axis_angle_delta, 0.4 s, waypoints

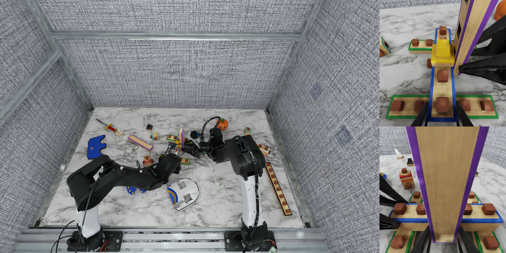R 419 -37 50, 20 95 -22, 98 -21 0, 31. L 355 14 44, 82 -18 -54, -22 -98 0, 31. Camera -128 -60 869, 64 -1 -77, 0 -100 1

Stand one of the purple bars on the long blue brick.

right position: -0.2 0.2 0.0; rotation: 0.50 -0.87 0.04 0.1; gripper: 4.5
left position: 0.0 -0.2 0.2; rotation: -0.43 -0.89 -0.15 0.5; gripper: 4.5
